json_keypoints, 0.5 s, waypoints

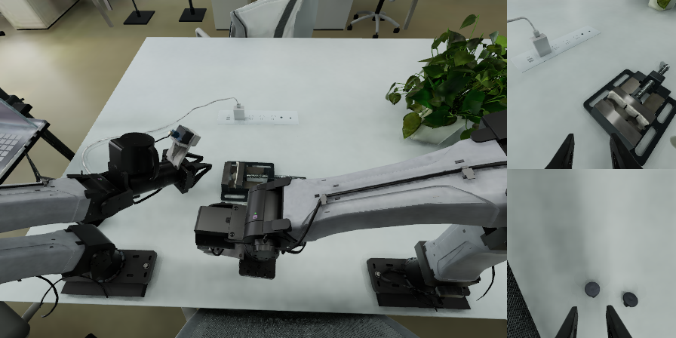R 23 10 56, 0 6 -100, 100 -8 0, 28. L 245 156 95, 63 -61 -49, -69 -72 1, 36. Camera -83 5 563, 56 3 -83, 3 -100 -1
{"right": {"points": [22.4, 1.9, 175.8, -1.4, 11.5, 56.2, 46.7, 7.8, 56.0]}, "left": {"points": [169.8, 229.1, 153.7, 225.7, 135.9, 95.5, 264.6, 176.5, 95.0]}}

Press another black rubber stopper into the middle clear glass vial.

{"right": {"points": [22.9, 2.7, 150.7, -1.8, 13.2, 31.2, 46.9, 12.1, 31.0]}, "left": {"points": [169.8, 229.1, 153.6, 225.5, 135.8, 95.4, 264.7, 176.7, 94.9]}}
